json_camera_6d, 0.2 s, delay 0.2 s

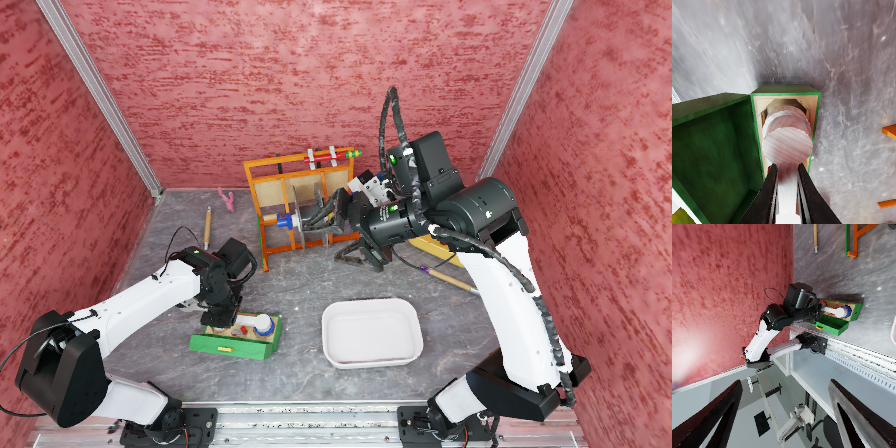R -15 28 528, -85 26 46, 52 56 64, 86. L -257 228 823, -3 61 79, 12 -78 61, 18. Camera 883, 0 -63 -77
{"right": {"position": [-0.015, 0.028, 0.528], "rotation": [0.085, -0.788, 0.610, 0.524, 0.556, 0.645], "gripper": 0.086}, "left": {"position": [-0.257, 0.228, 0.823], "rotation": [-0.992, -0.117, 0.052, 0.124, -0.785, 0.607], "gripper": 0.018}}

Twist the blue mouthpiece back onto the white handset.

{"right": {"position": [-0.015, 0.028, 0.528], "rotation": [0.086, -0.788, 0.610, 0.524, 0.556, 0.645], "gripper": 0.088}, "left": {"position": [-0.259, 0.230, 0.822], "rotation": [-0.992, -0.121, 0.043, 0.122, -0.783, 0.609], "gripper": 0.003}}
